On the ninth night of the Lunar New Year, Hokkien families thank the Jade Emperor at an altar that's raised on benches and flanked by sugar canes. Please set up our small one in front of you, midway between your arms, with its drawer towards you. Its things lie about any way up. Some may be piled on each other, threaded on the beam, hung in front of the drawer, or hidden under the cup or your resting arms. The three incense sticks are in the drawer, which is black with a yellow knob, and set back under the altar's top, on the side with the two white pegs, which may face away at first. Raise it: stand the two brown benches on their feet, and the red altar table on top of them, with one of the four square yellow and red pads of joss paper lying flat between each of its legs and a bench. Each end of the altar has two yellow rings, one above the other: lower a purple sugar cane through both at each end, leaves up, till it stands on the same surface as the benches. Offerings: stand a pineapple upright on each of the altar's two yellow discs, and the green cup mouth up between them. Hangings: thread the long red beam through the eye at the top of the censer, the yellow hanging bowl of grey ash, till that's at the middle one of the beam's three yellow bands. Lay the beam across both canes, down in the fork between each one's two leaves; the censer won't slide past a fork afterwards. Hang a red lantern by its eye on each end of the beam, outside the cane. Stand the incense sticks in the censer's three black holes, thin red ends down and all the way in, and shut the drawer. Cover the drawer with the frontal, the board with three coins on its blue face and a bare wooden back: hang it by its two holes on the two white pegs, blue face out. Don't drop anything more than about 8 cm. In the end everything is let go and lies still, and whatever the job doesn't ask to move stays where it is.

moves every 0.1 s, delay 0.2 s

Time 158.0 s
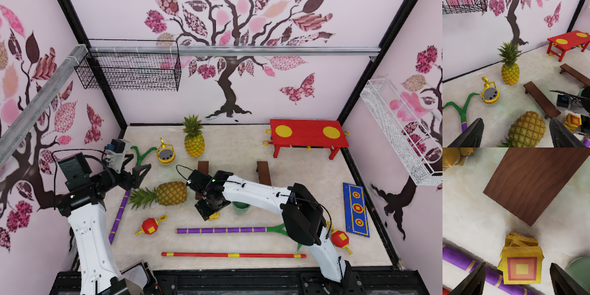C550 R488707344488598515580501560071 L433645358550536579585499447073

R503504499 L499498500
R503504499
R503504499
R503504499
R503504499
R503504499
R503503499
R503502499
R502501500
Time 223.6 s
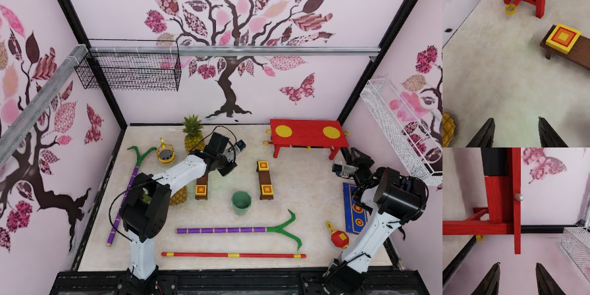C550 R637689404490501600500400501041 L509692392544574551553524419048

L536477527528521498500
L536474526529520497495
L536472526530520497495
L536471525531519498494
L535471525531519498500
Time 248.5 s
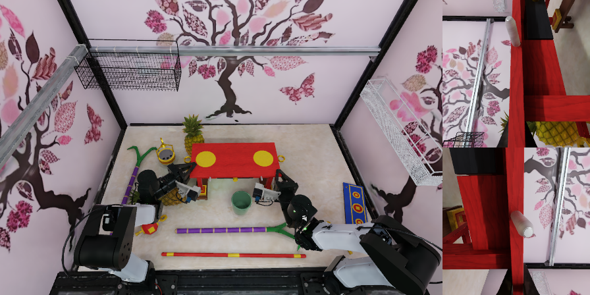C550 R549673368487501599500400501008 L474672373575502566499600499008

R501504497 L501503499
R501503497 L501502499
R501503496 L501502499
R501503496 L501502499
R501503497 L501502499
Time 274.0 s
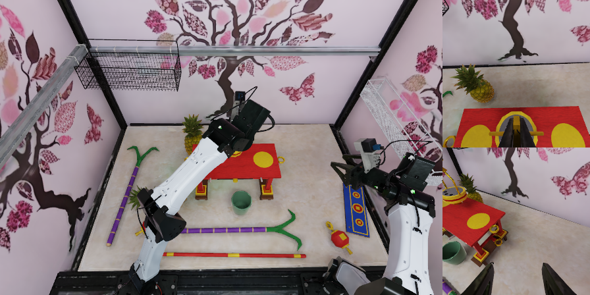C550 R590644359450534580585501553054 L509633388498554584600504499006

L504485499505499495495
L503486499504499495495
L503486499504499496495
L503485499505499496495
L503486499505500496495
L503486499504500496495
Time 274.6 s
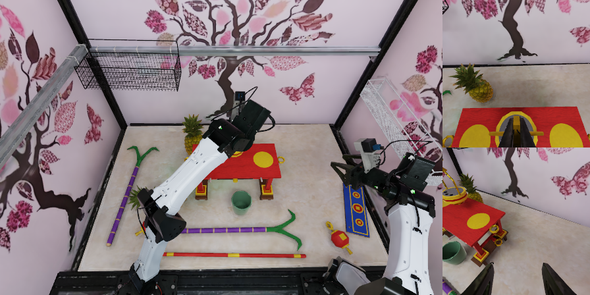C550 R590644359450534580585501553054 L509633387499554584600503500006

L503485498504500496495
L502482498505500496495
L502482498505500496495
L502482498505500496495
L502482498505500496495
L502482498505500496495
L502483498505500496495
L501484498504499496495
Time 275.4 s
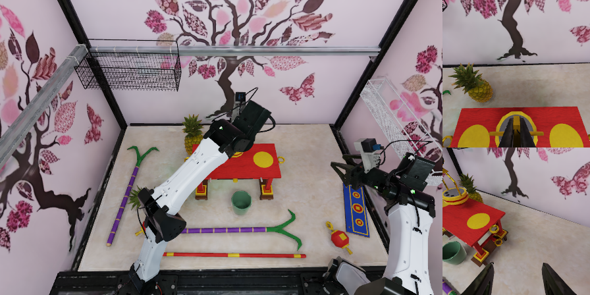C550 R590644359450534580585501553054 L510633388499554584600503499006

L499486498503499497495
L497488499503499497495
L497495499
L497499499
L497497499
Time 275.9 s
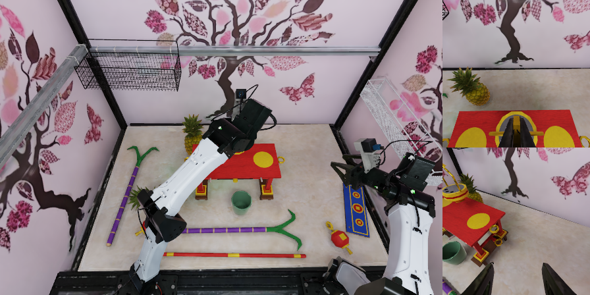C550 R590644359450534580585501553054 L511630388501551586600500499006

L497496499
L497495498
L497495498
L497497498
L497498498
L496503498
L496505497
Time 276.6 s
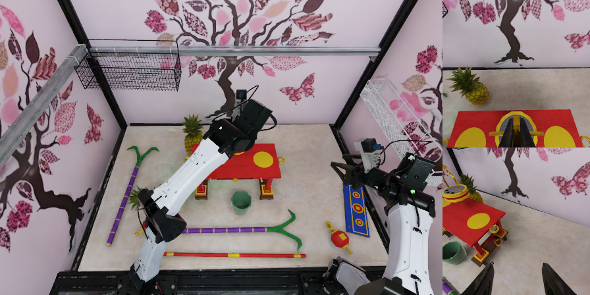C550 R590644359450534580585501553054 L511631388501551586600500499006

L496506497
L497503498502498497495
L498501499502498497495
L498500499503498497495
L498502499502499498495
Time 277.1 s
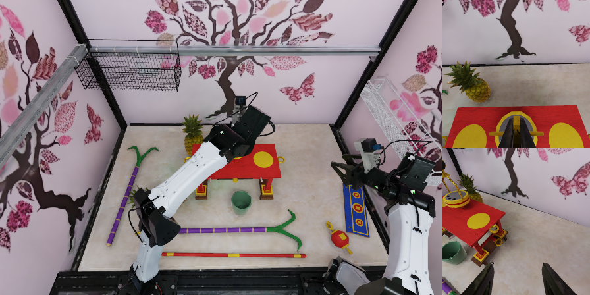C550 R590644359450534580585501553054 L510637387500552585600501500006

L497501498502499498495
L498497499502499497495
L497496498502499497495
L497498498502499498495
L497498498
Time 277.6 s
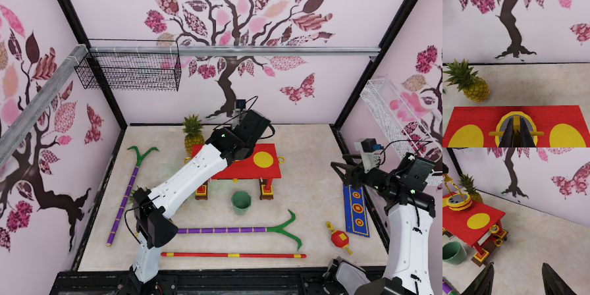C550 R590644359450534580585501553054 L510639387500552585600501500006

L497498498
L497498498
L497498498
L497498498
L497498498
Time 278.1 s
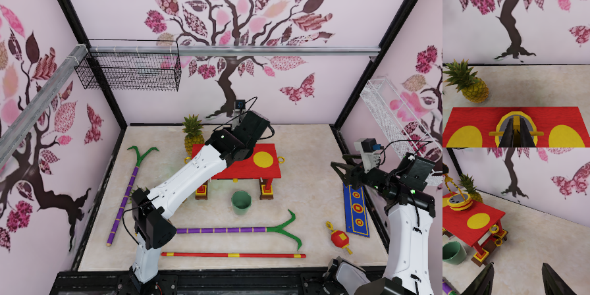C550 R590644359450534580585501553054 L510639387500551586600500500006

L497498498
L497498498
L497498498
L497498498
L497498498
L498498499
L499498499
hold
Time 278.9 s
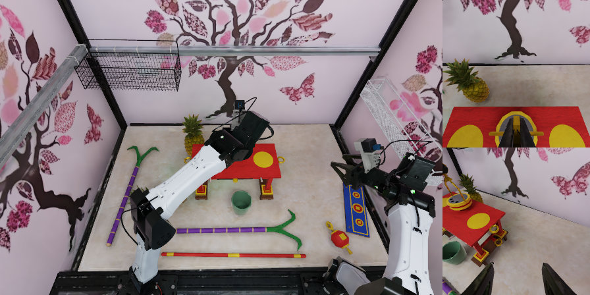C550 R590644359450534580585501553054 L510639387500551586600500500006

hold
L500499500500500499527
L500499500500500500527
L500499500500500500519
hold
L501502500
L501502500
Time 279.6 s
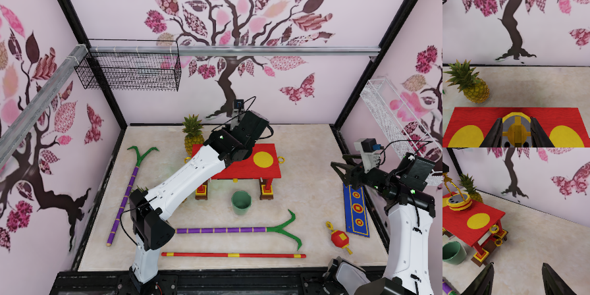C550 R590644359450534580585501553054 L509638387499550587600499501031

R497501502499499500500 L501502499
R494503504499498500500 L501502499
R484506510497495500500 L501500496
R476509516495493500500 L501499494
R469513522494492499488 L501497491
R468512524494494498488 L499496490
R470510524495496498494 L498497490
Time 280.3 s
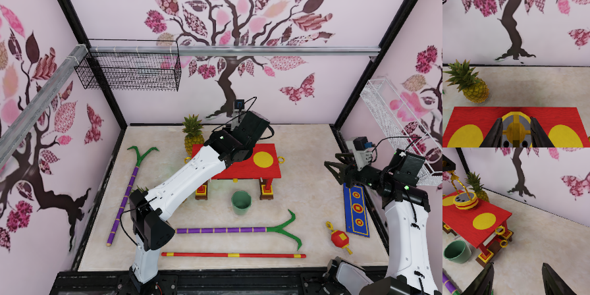C550 R583646362443536573579503561049 L510638386500550587600499501031

R471508526496498497489 L497496488
R471508528497499497489 L498495486
R469508529498499496494 L498494484
R481505522499501497500 L497495488
R481504523500503497488 L496495486
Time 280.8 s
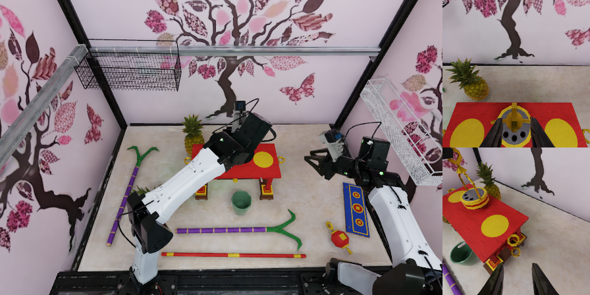C550 R567651370436543564573505569032 L511636382501550587600498500031

R477504524501503497489 L496494483
R468506528501502497494 L497494479
R477505522500502498500 L498496483
R479504524501505498495 L497506482498498502500
R475504525502505498495 L497515480498498503500
